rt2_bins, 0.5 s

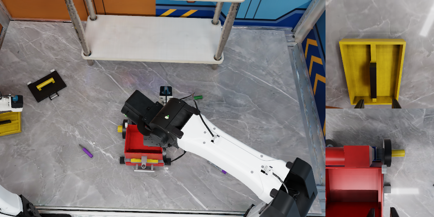R 231 -54 162, 31 -1 -95, 0 -100 1, 18. L 302 472 63, -1 -1 -100, -97 -25 2, 30. Camera -43 -40 890, 43 -1 -90, 2 -100 2

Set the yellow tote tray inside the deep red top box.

0 128 128 128 128 128 128 204 127 128 115 128 128 128 175
